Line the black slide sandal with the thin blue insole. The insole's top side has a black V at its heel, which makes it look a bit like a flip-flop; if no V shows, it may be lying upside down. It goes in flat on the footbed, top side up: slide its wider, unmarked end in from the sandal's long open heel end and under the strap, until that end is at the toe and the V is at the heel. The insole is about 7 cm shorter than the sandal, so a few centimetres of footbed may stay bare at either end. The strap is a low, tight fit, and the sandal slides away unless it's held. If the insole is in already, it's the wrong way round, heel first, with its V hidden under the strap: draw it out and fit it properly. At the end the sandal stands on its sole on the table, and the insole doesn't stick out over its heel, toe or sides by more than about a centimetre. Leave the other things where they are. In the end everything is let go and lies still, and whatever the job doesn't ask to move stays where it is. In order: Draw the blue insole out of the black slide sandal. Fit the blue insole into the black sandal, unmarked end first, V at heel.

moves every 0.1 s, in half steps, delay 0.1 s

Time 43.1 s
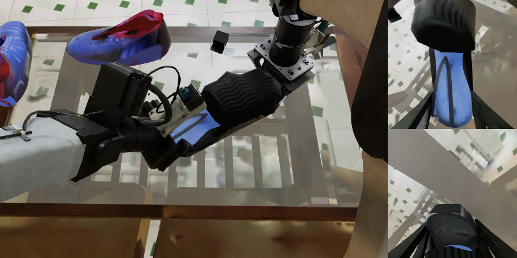C566 R542635337502600500559499419075 L492631304552579533553500415065

R484500496497498505490 L532486526508500493490
R484500496499498506490 L530486525508500493490
R484500496499498506490 L526486523507500495490
R484500496497498505490 L526486520507500495490
R485500494497498505490 L522486518507500495490
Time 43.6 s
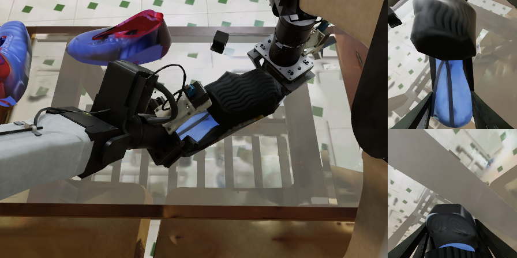C566 R542635337502600500559499419075 L494631305553578534553500415065

R484500496499498506490 L520486517505500496490
R484500496499498506490 L518486516505500496490
R485500494497498505490 L518486516505500496490
R485500494497498505490 L516486513505500496490
R484500496499498506490 L514486512505500496490
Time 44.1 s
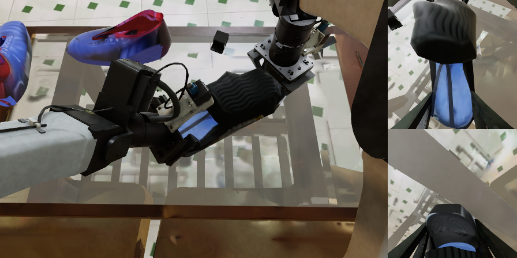C566 R542635337502600500559499419075 L496631306554577534553500415065

R484500496499498506490 L512488511505498496490
R485500494497498505490 L509488509
R485500494497498505490 L507488508
R484500496497498505490 L505490507
R486500497497498505490 L503490506
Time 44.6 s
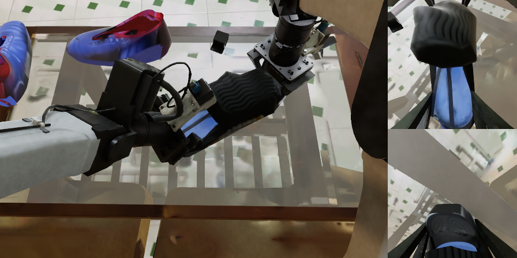C566 R541635337502600500559499419075 L497631307554577535553501415065

R486500497497498505490 L503490506
R486500497 L502490505
R487500495 L502492505
R488500496 L503492504
R488500496 L503492504
R488500496 L503492504
R490500497 L501494503
R492500498 L501494503
R492500498 L501494503
R494500499 L501494503
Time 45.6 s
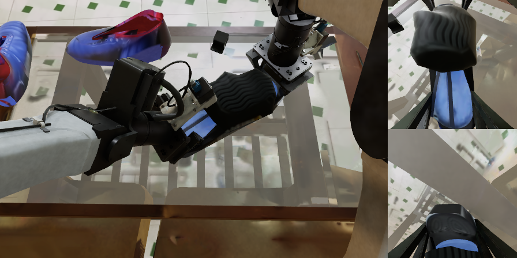C566 R540635336501600500559499419075 L497631307554576535553501415065

R494500499 L501496503
R496500500 L501496503
L499496502
hold
hold
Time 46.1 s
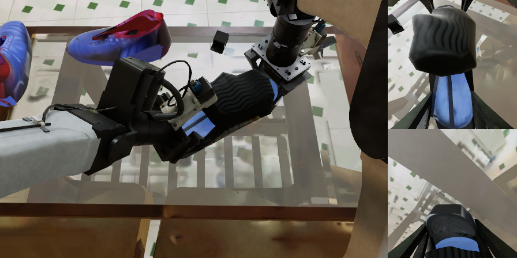C566 R539635336500600499559499419075 L497630307555576535553501415065

hold
R504502502
R505500503
R505502503
R505502503
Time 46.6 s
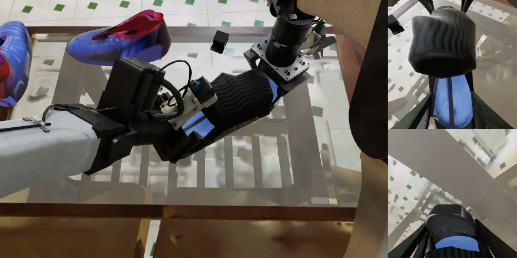C566 R539635336499600499559500419075 L497630307555576535553501415065

R502500501501500498504 L501496498502502501508
R500500500 L501496498
R500500500500500500507 L500494500502502501514
hold
R507500504502502496509 L495508493
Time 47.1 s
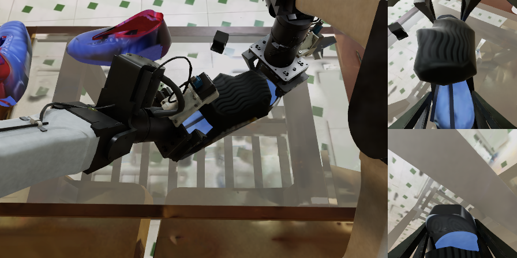C566 R537635335496600497560500420075 L499626310557573538553503415074

R520500508504504493500 L480538474487498511494
R530500511505504491514 L475550466484498514504
R530498511506506489500 L474548468484498514505
R531498510504504488500 L474544468484498514515
R528498508503504490494 L476542469484498514512
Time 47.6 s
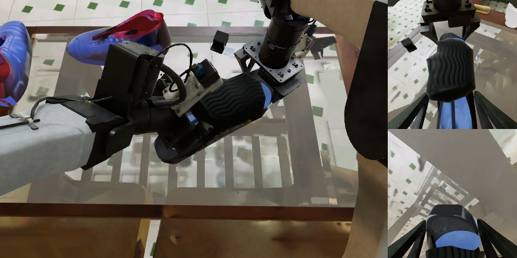C566 R534635334494600496561501421089 L501622312560570540552504415083

R527494510503504490504 L474542468484498514506
R524492510504504493506 L472544467484498514500
R523488517503502495505 L465542463486498513500
R521482520 L461540462486500513500
R522472523 L455536456484500514500
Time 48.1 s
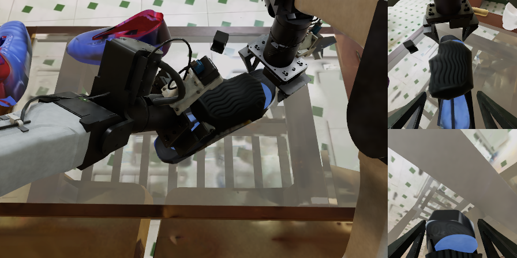C566 R538634335497600497560500420091 L500619311560569541552504415091

R522468523 L452538454482500518500
R520452522 L454520453483500516500
R520438522 L459504458485500515500
R517426523505496498500 L463486467489500512500
R516422525505496498500 L468478474491502513500
